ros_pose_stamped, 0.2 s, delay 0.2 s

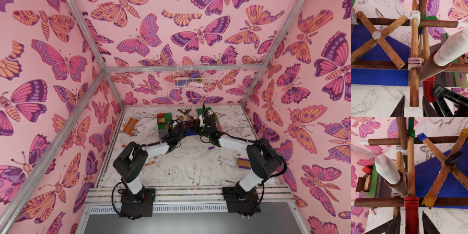R 399 -41 140, 66 58 -48, 7 -68 -73, 28. L 380 9 135, 77 -43 -48, 7 -68 73, 22. Camera -121 73 886, 64 0 -77, -2 -100 -1
right_pose: {position: {x: 0.3985, y: -0.0410, z: 0.1398}, orientation: {x: -0.854, y: 0.109, z: -0.336, w: 0.382}}
right_gripper: {position: 0.0278}
left_pose: {position: {x: 0.3798, y: 0.0093, z: 0.1352}, orientation: {x: 0.836, y: 0.200, z: 0.377, w: 0.344}}
left_gripper: {position: 0.0219}

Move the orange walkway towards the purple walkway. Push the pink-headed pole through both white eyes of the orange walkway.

right_pose: {position: {x: 0.3780, y: -0.0581, z: 0.1498}, orientation: {x: -0.854, y: 0.111, z: -0.333, w: 0.384}}
right_gripper: {position: 0.0285}
left_pose: {position: {x: 0.3577, y: 0.0231, z: 0.1496}, orientation: {x: 0.834, y: 0.200, z: 0.380, w: 0.347}}
left_gripper: {position: 0.0225}
